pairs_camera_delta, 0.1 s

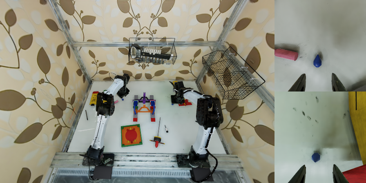R 326 92 980, 3 36 93, 100 -1 -2, 41. L -131 47 1025, -9 54 83, 75 -51 42, 40. Camera 871, -2 -64 -77

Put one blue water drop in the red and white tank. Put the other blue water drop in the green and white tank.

R: position x=-8 y=+0 z=-1 rotation rx=+0.9 ry=-1.3 rz=-0.9 grip=+1 | L: position x=-2 y=-1 z=+5 rotation rx=+1.1 ry=-0.3 rz=-0.9 grip=+1
